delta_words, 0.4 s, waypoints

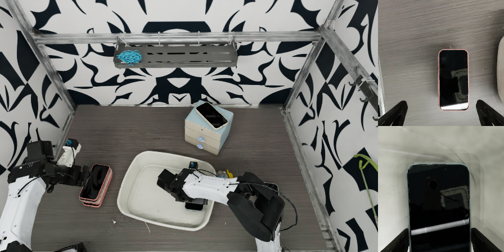R 27 870 346, 24 91 34, 96 -19 -19, 74. L -404 751 376, 5 88 47, 99 3 -16, 90. Camera 910, 0 78 62, 100 0 0

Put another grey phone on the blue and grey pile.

R right 15 up 109 near 1 tipaway 2 tipleft 5 close 40 L right 0 tipaway 0 open 1
